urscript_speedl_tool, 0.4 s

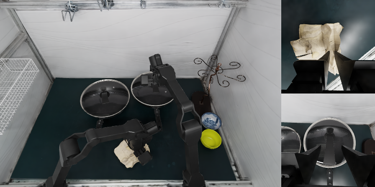R 96 670 658, 1 81 59, 100 -2 2, 56. L -17 844 316, 1 100 -3, 58 -3 -81, 11. Camera 890, 0 76 65, 100 0 0

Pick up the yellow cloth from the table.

speedl(in_tool([-0.011, 0.000, 0.019, 0.00, 0.00, 0.00]), a=5) # right
rq_move(89) # right
speedl(in_tool([0.000, 0.000, 0.000, 0.00, 0.00, 0.00]), a=5) # left
rq_move(224) # left
